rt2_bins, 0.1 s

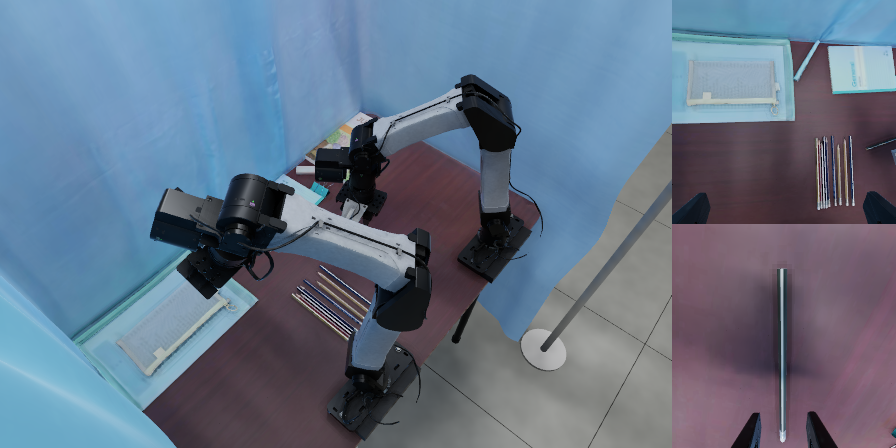R 257 -42 67, 0 0 -100, 96 27 0, 31. L 250 322 336, 51 -12 -85, 0 -99 14, 94. Camera -185 528 1005, 41 -44 -80, -75 -66 -1

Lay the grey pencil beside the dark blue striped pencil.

0 128 128 121 128 128 128 168 128 128 128 128 128 128 0
